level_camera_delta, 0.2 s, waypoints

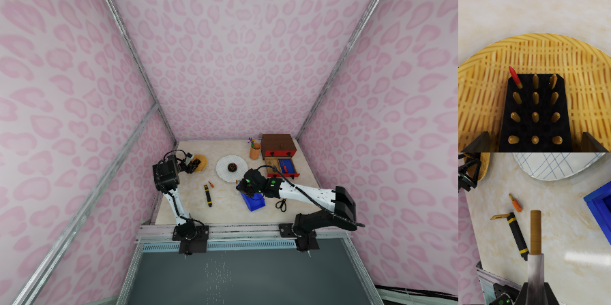R 50 727 336, -59 74 32, 74 66 -15, 12. L -290 866 601, 50 58 64, 79 -1 -61, 69. Camera 887, 0 77 64, 100 1 0

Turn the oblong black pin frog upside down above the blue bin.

R500500500500501499488 L503498504501501500467
